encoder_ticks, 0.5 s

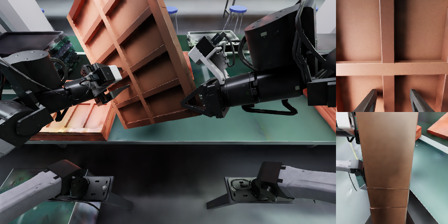R joints 54 55 68 -47 -13 15, 140 -49 307, 28 78 -56, 78 -53 -34, 24. L joints -24 40 39 -10 22 51, 243 139 293, 68 -71 -20, -60 -38 -71, 49. Camera -86 -5 551, 62 2 -79, 1 -100 -1
2659,2675,2816,1512,1905,2218,24,1773,2502,2491,1931,2300,2624,49

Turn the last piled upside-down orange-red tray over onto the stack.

2659,2675,2816,1512,1906,2218,0,1773,2506,2491,1950,2296,2617,48
